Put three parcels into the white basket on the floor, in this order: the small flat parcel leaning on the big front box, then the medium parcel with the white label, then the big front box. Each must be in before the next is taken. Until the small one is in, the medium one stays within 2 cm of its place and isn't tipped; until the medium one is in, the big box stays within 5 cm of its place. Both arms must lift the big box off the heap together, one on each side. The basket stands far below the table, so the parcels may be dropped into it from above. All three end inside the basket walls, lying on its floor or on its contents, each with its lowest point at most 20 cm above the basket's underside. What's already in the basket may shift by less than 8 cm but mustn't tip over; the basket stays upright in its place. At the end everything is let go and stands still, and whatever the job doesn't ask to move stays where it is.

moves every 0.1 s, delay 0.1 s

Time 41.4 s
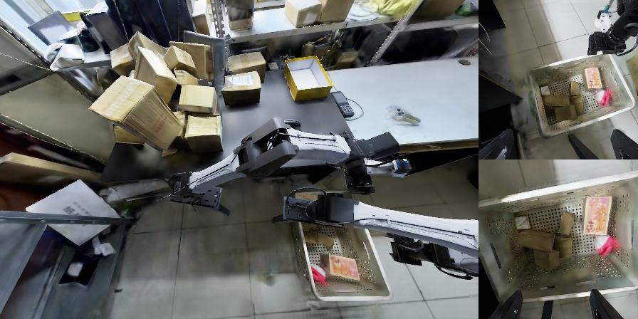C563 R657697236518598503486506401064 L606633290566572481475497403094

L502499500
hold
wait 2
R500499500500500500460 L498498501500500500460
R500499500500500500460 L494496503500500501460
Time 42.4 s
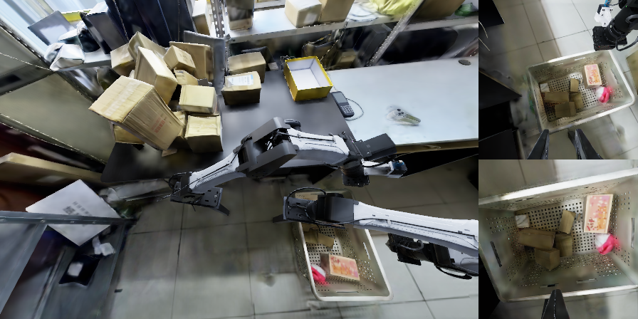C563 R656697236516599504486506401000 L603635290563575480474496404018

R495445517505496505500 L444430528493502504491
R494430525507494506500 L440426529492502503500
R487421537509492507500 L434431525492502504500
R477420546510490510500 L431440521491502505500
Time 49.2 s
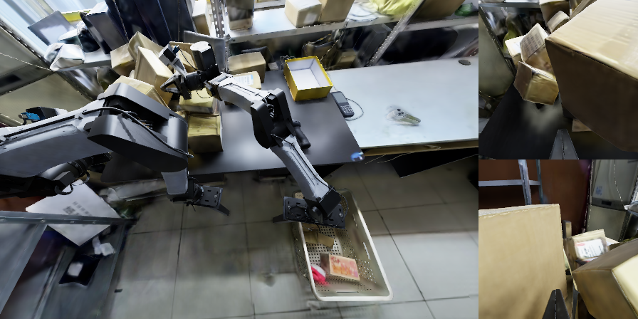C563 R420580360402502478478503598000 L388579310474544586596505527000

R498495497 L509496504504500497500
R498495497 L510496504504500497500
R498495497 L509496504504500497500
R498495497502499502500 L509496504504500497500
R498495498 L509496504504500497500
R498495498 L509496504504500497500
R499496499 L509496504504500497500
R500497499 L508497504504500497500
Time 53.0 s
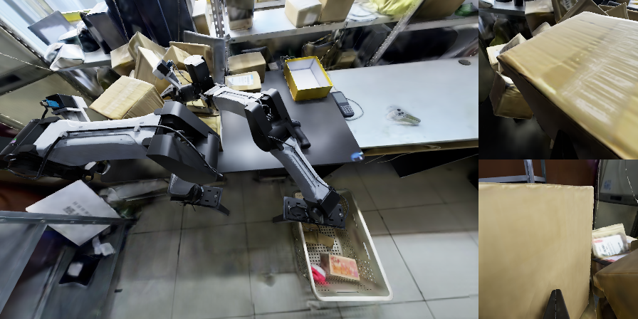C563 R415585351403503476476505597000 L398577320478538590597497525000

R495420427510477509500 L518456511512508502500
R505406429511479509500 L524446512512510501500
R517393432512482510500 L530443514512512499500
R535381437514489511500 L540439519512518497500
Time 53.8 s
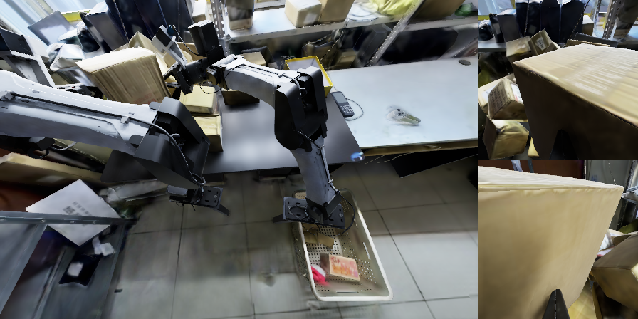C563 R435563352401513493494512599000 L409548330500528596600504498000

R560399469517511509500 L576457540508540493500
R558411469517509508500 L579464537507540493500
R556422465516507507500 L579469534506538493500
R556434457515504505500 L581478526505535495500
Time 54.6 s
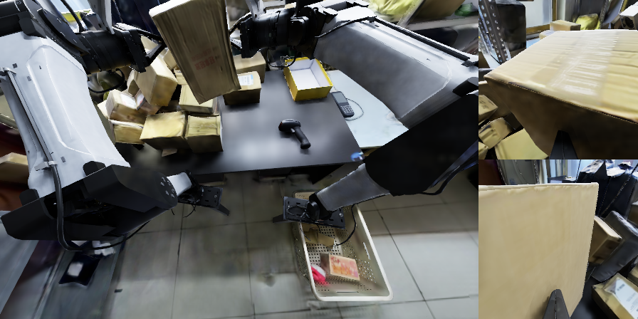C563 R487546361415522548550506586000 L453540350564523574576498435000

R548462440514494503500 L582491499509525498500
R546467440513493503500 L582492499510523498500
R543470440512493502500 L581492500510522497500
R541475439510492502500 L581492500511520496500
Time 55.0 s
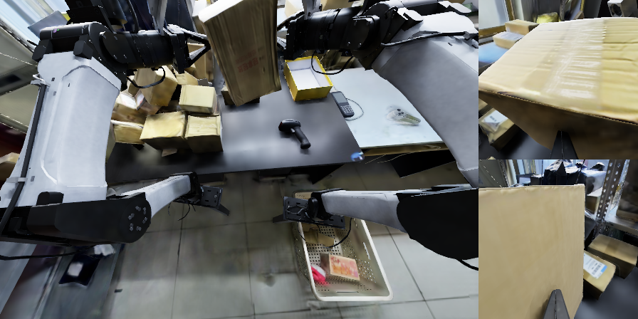C563 R518545355431524569571502570000 L484543347584522550552497415000

R538480438508490502500 L580492503512519495500
R535486438507490502500 L581492503512518494500
R531491439505490502500 L581491503513517493500
R528494440505491503500 L582489501514516491500
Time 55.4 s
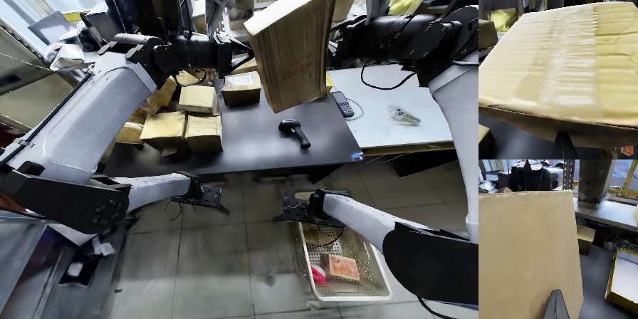C563 R542546347446525580583498556000 L506548345593522530532494405000

R526496442504492504500 L583488498515516490500
R523499444504495506500 L585486494515518488500
R521500446504497507500 L586481491515519487500
R520500449506500508500 L586474487516520484500
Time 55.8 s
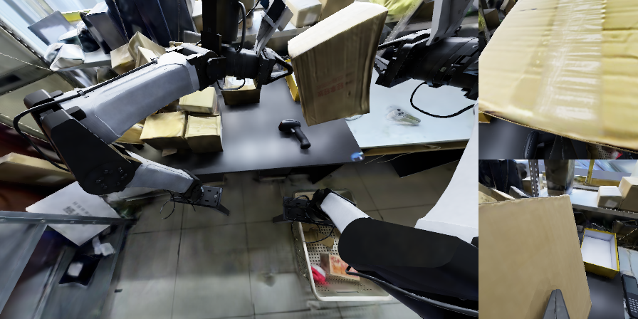C563 R569550334466528590593497536000 L535560341597525505508489401000

R519500452507503509500 L587467482518522481500
R518500456508507509500 L586465474518524479500
R519501458508510508500 L587465466517527478500
R518502459509513508500 L585467455515530477500
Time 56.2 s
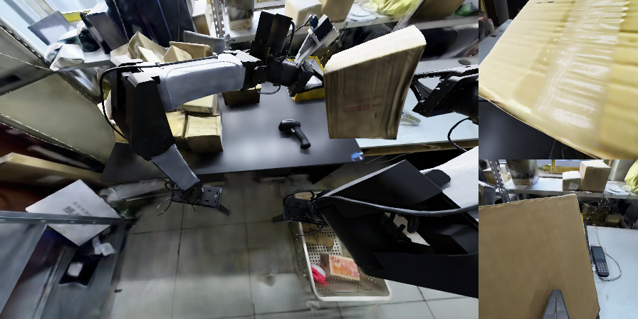C563 R589557319489531594599498512000 L561568339596524488490489401000

R518505461509514508500 L583469446514532476500
R518508461509515508500 L579473435512533476500
R518512462509516509500 L576475427511533476500
R519514460509516509500 L570477417510532477500
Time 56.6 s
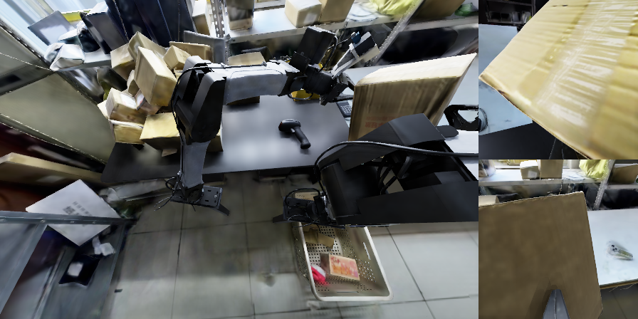C563 R604564305512533594599497488000 L583575333593519470471490405000

R519515460509516508500 L566477409509531477500
R521516460509513508500 L559477400508528477500
R522517460509511508500 L555479394507526477500
R523520460508508509500 L549482388506522477500
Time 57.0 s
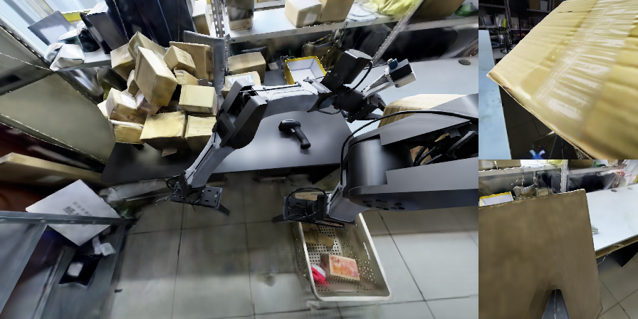C563 R618573287533535588593499464000 L604584319588516454455491411000

R523520461508507508500 L548482385505519477500
R524523465506503507500 L545486384504513477500
R524528468506501508500 L544489385504510476500
R522534478505498509500 L537493392504506476500
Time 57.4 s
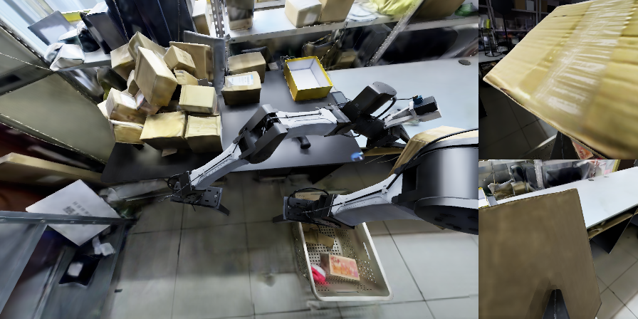C563 R632585268543535583588502453000 L619595300584514448449491414000

R518538486505496510500 L533493398503503475500
R511537498505494510500 L526488415503500475500
R507536504505494510500 L523478429503498473500
R501531509505494511500 L519463443504497471500
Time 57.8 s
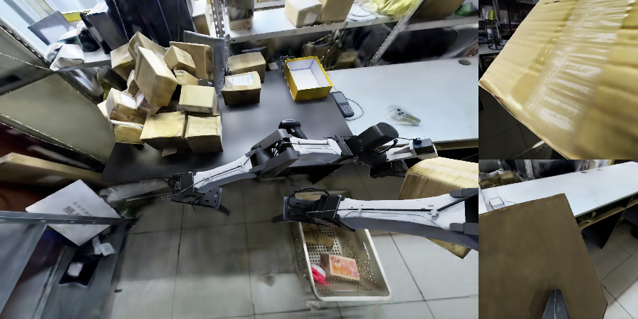C563 R644600257544536582588500453000 L628616286587518454455490411000

R498528512505494511500 L518448457504496468500
R495520514504494510500 L516432469504496466500
R493514514504495510500 L514423478504496466500
R496511502499497507500 L514426514505489469500
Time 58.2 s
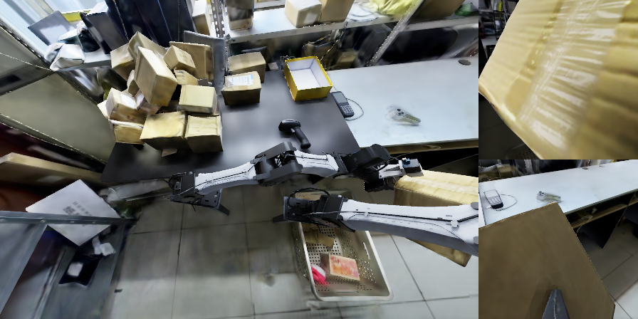C563 R648608256542536583589499455000 L631629281589521460462490408000

R501512488495499503500 L515433547506482473500
R504509476496499504500 L511440558505482476500
R508505466498500504500 L508449566505483480500
R503500462500503503540 L505459563504484485540
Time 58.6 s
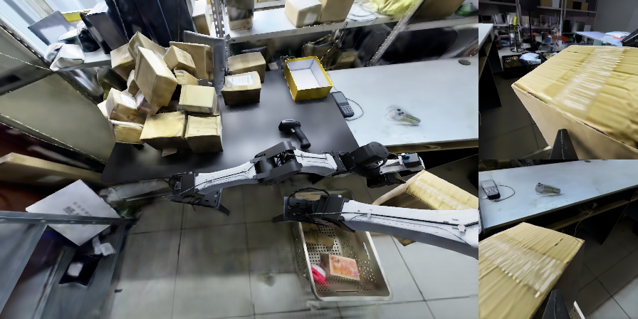C563 R652613251541541582590496457000 L633624289594512469469496405000

R492498466502506504540 L503468561503485488540
R485496478503505505540 L502473547503487490540
R487495484503504505540 L502475535503490491540
R491495492503502504540 L503475523503492491540
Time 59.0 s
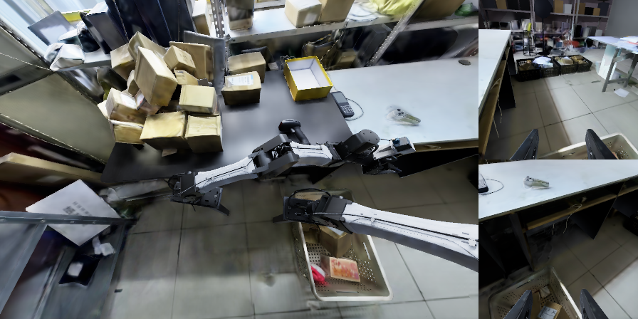C563 R651613241546541579587496452065 L632623302597511476477497403065

R493496496503501504529 L504475518503493491529
R494496498503501504513 L504475518503493491513
R494496498503501504505 L504475518503493491505
R494496498503501504500 L504475518503493491500
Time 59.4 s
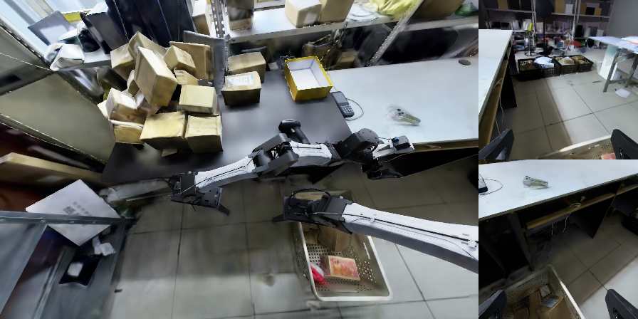C563 R651613241546541579587496451094 L632623302597511476477497403094

R494496498503501504500 L504475518503492491500
R494496498503501504500 L503477517503493491500
R495496499503500503500 L502484513502495493500
R496498500502500503500 L502487509502496495500
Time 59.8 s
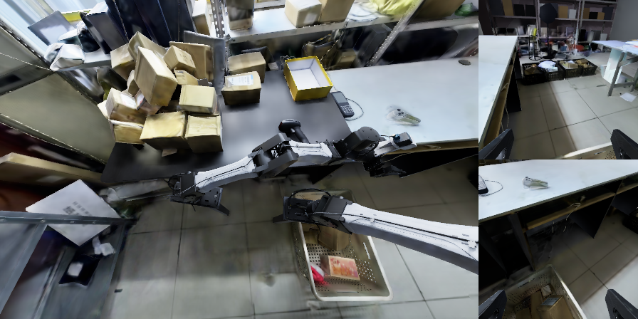C563 R651612240546541579587497450094 L633619305598508480480499402094

R497500501 L501489507502497496500
R497500502 L501490507502497496500
R498500501 L501490506501497496500
R498500501 L501490506501497496500
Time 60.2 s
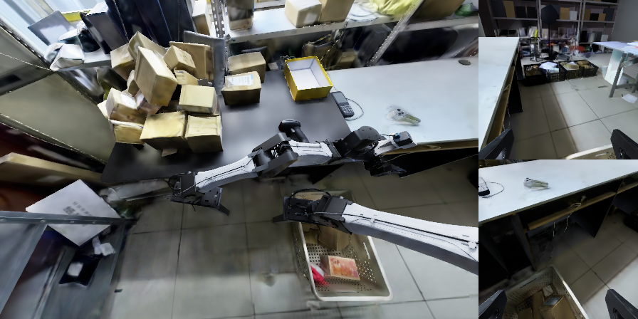C563 R650612240546541579587499450094 L633619305598507481481499402094

R498500501 L501490506501497496500
L501491506501498496500
L501491506501498496500
L501492505501498497500
L501493505501498497500
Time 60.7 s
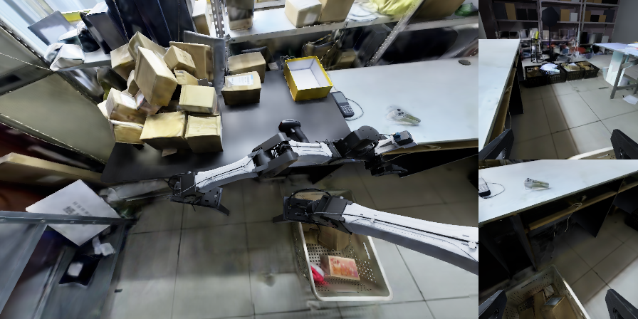C563 R650612240545541579587500450094 L633618305598506481481500402094

L501494505501498498500
L501494505501498498500
L501494505501498498500
L500495505
L500495505
L500495504
L500495504
L500495505
L500495504
L500495504
L500495504
L500495504
L500495504
L500496504
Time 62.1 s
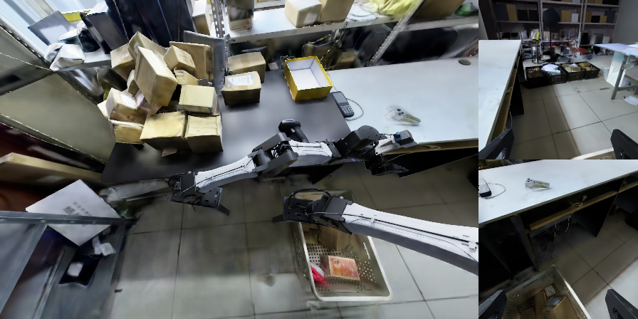C563 R650612240545541579587500451094 L633617306598505482482500402094

L500497503
L500498502
L500498502
hold
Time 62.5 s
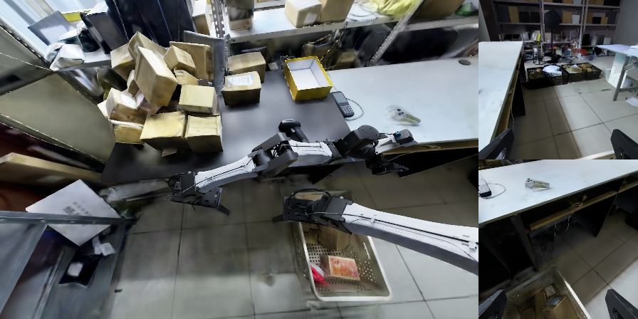C563 R650612240545541579587500451094 L633617306598504483483501402094

hold
hold
hold
hold
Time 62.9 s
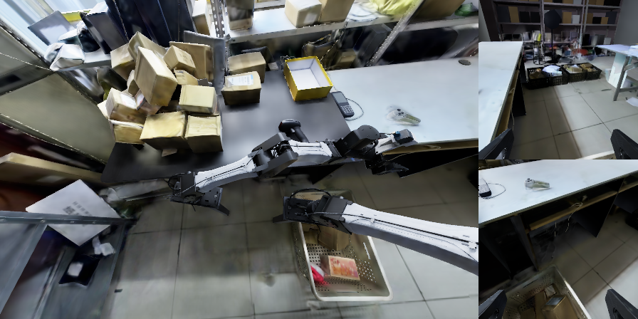C563 R650612240545541579587500451094 L633617307598504483483501401094

hold
hold
hold
hold
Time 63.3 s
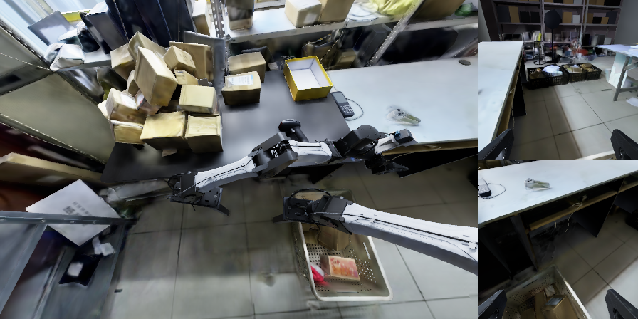C563 R650612240545541579587500451094 L633617307598504483483501401094

hold
hold
hold
hold
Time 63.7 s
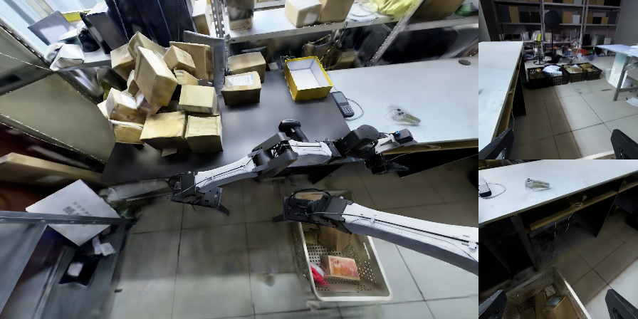C563 R650612240545541579587500451094 L633617307598504483483501401094

done
